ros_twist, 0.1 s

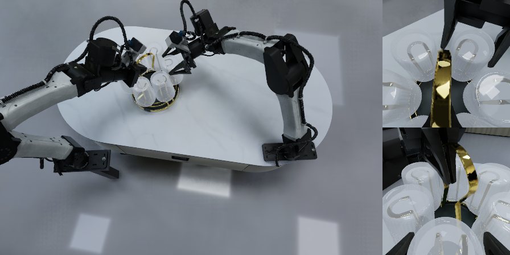R 314 46 162, -29 90 -33, 95 30 -1, 78. L 287 135 178, 51 -59 -63, -75 -66 0, 6. Camera -196 -29 854, 35 0 -94, -4 -100 -2

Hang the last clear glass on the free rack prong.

right_twist: {linear: {x: 0.004, y: -0.003, z: 0.004}, angular: {x: 0.00, y: 0.00, z: 0.00}}
right_gripper: {position: 0.077}
left_twist: {linear: {x: 0.002, y: 0.000, z: 0.009}, angular: {x: 0.00, y: 0.00, z: 0.00}}
left_gripper: {position: 0.000}
